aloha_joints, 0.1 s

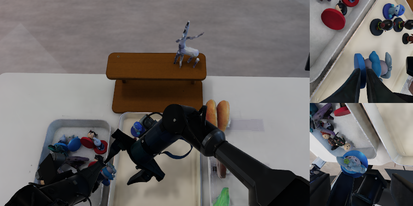R joints 42 119 -98 46 64 51, 253 115 154, -26 65 -71, -52 -72 -46, 68. L joints -33 61 -33 4 30 -77, 230 172 143, 51 -28 -81, 51 -65 55, 7. Camera 5 -12 866, 52 7 -85, 6 -100 -4
[-0.568, 1.058, -0.572, 0.072, 0.529, -1.340, 0.07, 0.730, 2.070, -1.710, 0.807, 1.125, 0.898, 0.68]

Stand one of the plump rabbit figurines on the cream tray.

[-0.603, 1.070, -0.584, 0.065, 0.517, -1.317, 0.00, 0.730, 2.070, -1.710, 0.807, 1.125, 0.898, 0.69]
